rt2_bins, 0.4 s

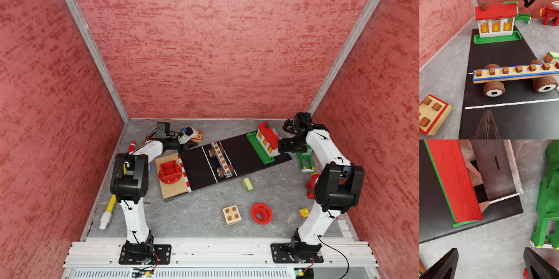R 424 -337 131, 31 0 -95, 5 -100 1, 76. L 460 117 128, 28 -87 -41, -96 -28 -5, 0. Camera -119 58 886, 63 -1 -78, -1 -100 1

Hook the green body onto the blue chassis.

0 132 91 128 129 120 120 49 128 128 128 128 128 128 255
